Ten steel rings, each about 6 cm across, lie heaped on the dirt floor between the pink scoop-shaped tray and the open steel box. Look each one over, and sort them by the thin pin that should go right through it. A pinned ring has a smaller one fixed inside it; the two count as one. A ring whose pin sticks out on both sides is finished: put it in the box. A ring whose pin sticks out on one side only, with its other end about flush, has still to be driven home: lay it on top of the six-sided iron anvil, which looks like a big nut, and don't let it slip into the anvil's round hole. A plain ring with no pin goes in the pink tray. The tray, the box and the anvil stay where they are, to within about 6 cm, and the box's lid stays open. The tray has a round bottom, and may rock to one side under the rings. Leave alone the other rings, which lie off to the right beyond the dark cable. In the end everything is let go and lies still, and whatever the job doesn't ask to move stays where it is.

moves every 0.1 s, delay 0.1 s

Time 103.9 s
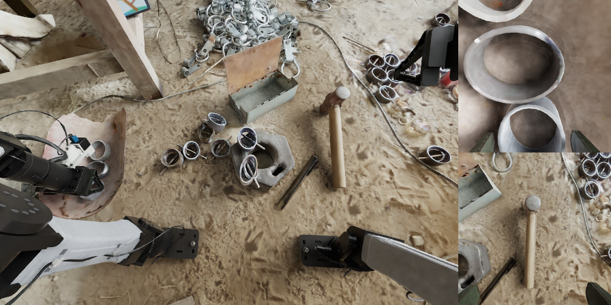C567 R577561308501588548600500499092 L397627274504600496600496497067

L503446510504507504500
L514447515505514504500
L524454520506521503500
L531468521506526501500
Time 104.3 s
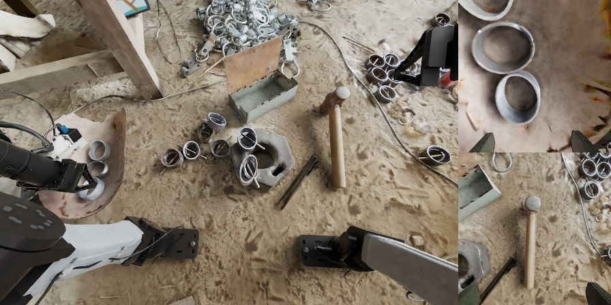C567 R577561308501588548600500499092 L400614275504600497599496490067

L533477521506527501500
L533483520506527501506
L534486518506526500506
L534490515505524499500
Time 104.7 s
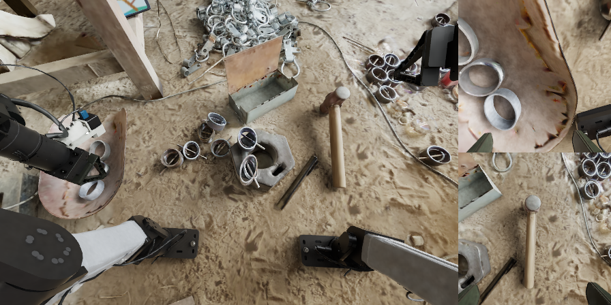C567 R577561308501588548600500499092 L412607283503600501592498462073

L535492512504524499500
L536495510503523499500
L536495509502523498500
L535496509502522498500
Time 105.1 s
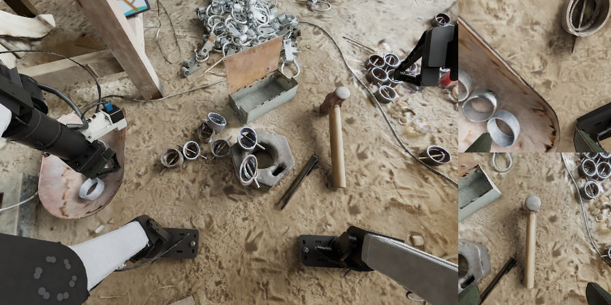C567 R577561308501588548600500499092 L421606288503600504582500443073

L534496508502522498500
L534495508503521499506
L534495508503521499506
L533495507503521499500
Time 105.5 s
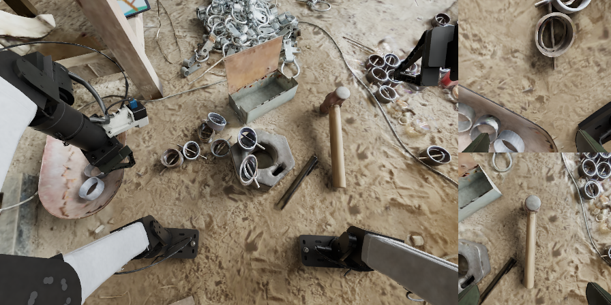C567 R577561308501588548600500499092 L432605292505600506566501425078

L532495508503521499500
L532494509504521499500
L533493510504521499500
L533493512505522500500
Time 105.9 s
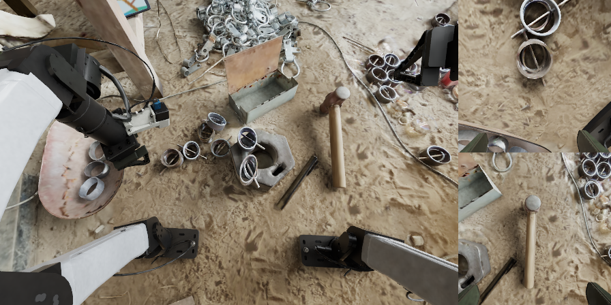C567 R577561308501588548600500499092 L443604294508600505549500413078

L533492515506522500500
L533496518506522500506
L534500519506522500506
L531510517505520499500
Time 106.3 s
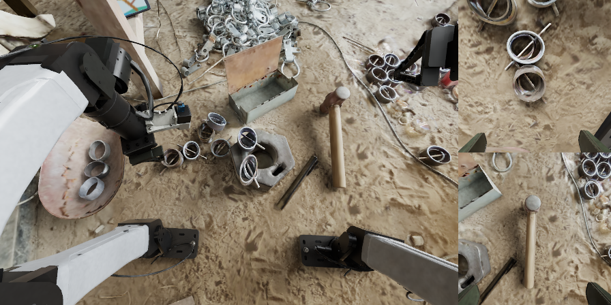C567 R577561308501588548600500499092 L452605298508599507531504405083

L526515514504516499500
L521520508502513500500
L515518501499510500500
L510517499499507500500
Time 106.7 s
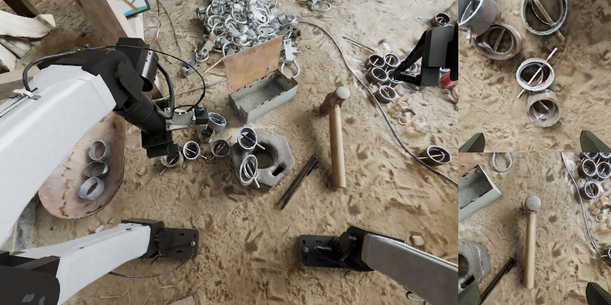C567 R577561308501588548600500499092 L459609304510599511517509402084

L507516500499505500500
L506516499499504500500
L506514498499504500500
L505512498499504500500
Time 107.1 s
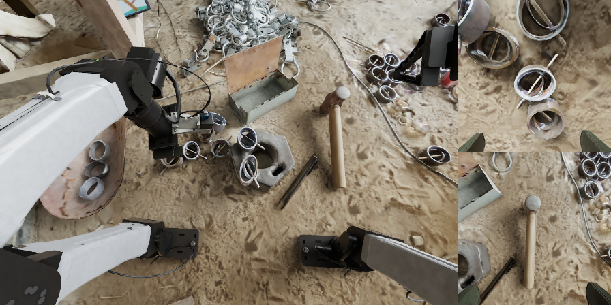C567 R577561308501588548600500499092 L460614304510599511514510401084

L505511499499504500500
L505511499499503500500
L506511499499503500500
L505509498499503500500
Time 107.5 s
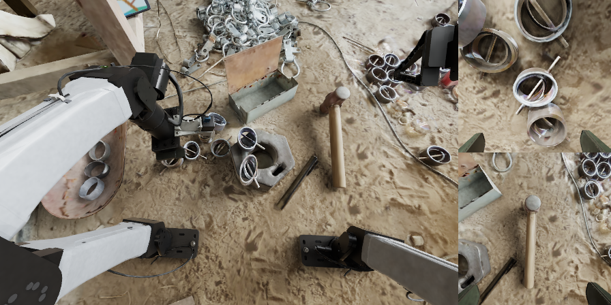C567 R577561308501588548600500499092 L461617305510599511514510401084

L504507498499503500500
L504504498499503500500
L504503498
L504503498
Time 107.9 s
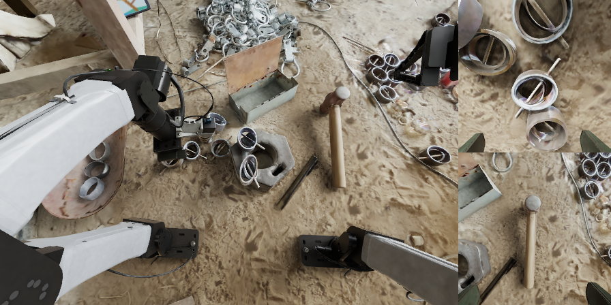C567 R577561308501588548600500499092 L461618305510599511513509401084

L504503498
L503502499
L502501499
hold
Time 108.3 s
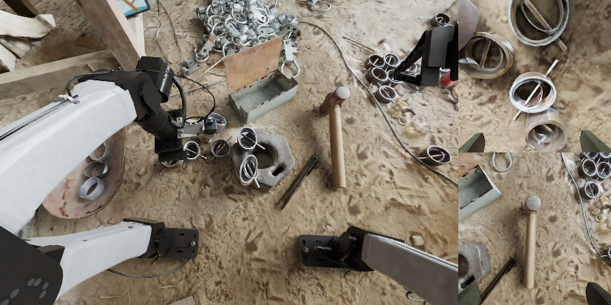C567 R577561308501588548600500499092 L462618304510599510512509401084

hold
hold
hold
L501505501499494502500
L503510501498488505500
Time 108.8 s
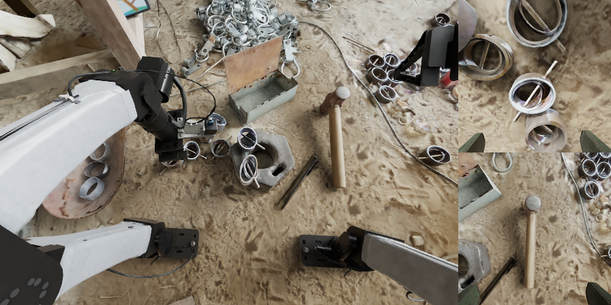C567 R577561308501588548600500499092 L462619304511599510511509401084

L503516501497480508500
L500520502497474510500
L496526503499475510500
L493532504500478509500
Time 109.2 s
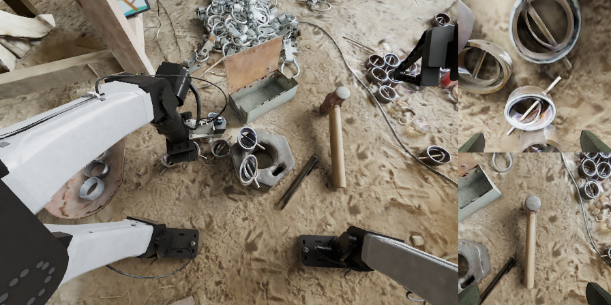C567 R577561308501588548600500499092 L466624305505600508523507403084

L491531502499484507500
L490527501499489506500
L492515501500493504500
L493507501501496504500
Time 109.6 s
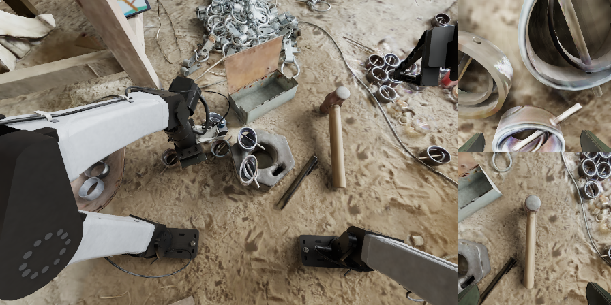C567 R577561308501588548600500499092 L465635305500600507535506407084

L494501502501497503500
L494500502501497503500
L494500501501497503500
L494500501501497503500
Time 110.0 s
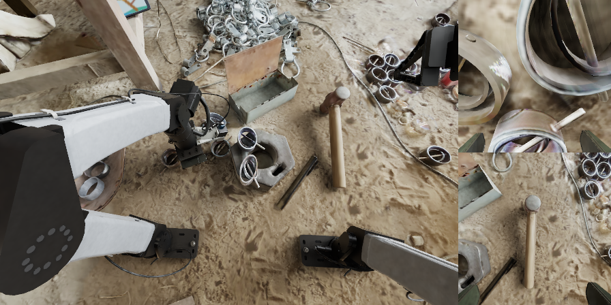C567 R577561308501588548600500499092 L465635305500600507536507407084

L495500501501497503460
L496500501500498502460
L498500501500499501460
L499499500500499500460
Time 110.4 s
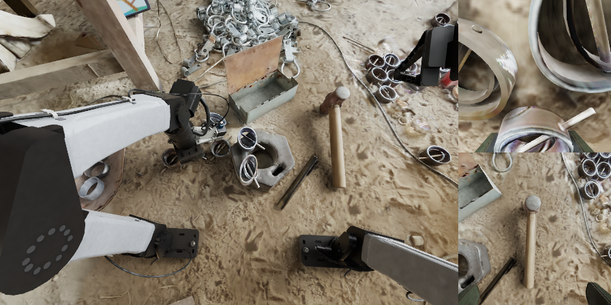C567 R577561308501588548600500499092 L464635306497600508537509408060

L499500500500500500460
L499500500499500500460
L499492500
L500484499
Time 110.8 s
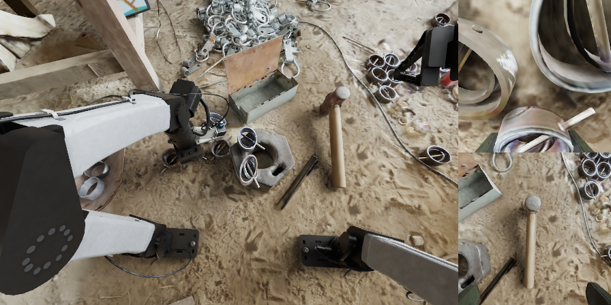C567 R577561308501588548600500499092 L464635305497600508537508408060

L501469501
L502456506503500499490
L504446513507500498490
L506441518510500497490
